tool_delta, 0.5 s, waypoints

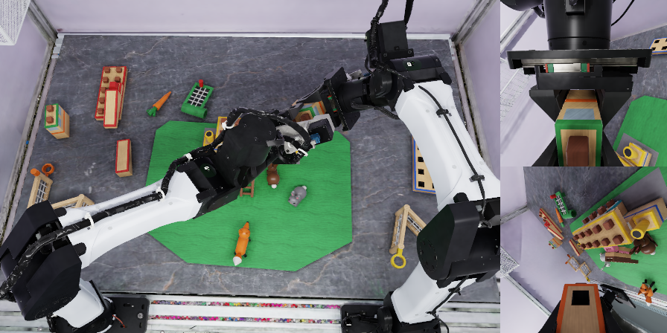R 95 647 386, -75 64 16, 42 65 -63, 31. L 84 628 359, 62 30 72, 42 65 -63, 31. Camera 863, -2 93 38, 100 2 0

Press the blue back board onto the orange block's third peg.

R500500499500500501469 L500500500500500500520
